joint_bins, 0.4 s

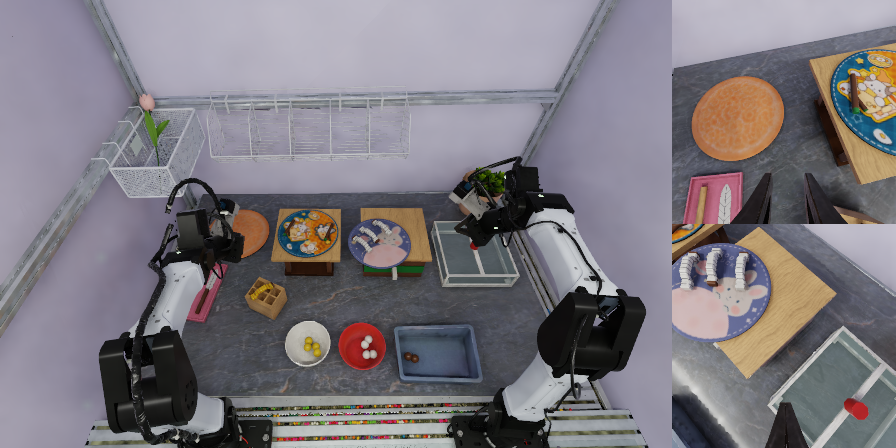R joints -6 98 93 -57 -29 -43, 418 -265 225, 45 44 -78, 70 -72 0, 0. L joints 8 85 62 -19 18 15, 424 311 193, 75 -20 -64, -26 -97 0, 24. Camera -113 52 887, 64 0 -77, -2 -100 -1

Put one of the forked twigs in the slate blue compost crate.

128 128 128 128 128 128 0 108 150 154 120 120 124 66
